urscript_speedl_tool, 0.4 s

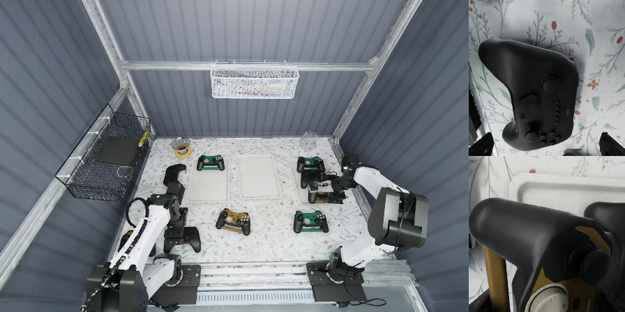R 416 790 435, -19 96 19, -1 -20 98, 84. L -215 780 260, 0 100 1, -3 -1 100, 91. Camera 867, 0 77 64, 100 0 0

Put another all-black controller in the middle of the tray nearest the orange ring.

speedl(in_tool([-0.013, -0.002, 0.058, -0.05, -0.01, -0.03]), a=5) # right
rq_move(137) # right
speedl(in_tool([-0.003, 0.016, 0.080, -0.08, 0.00, -0.06]), a=5) # left
rq_move(11) # left
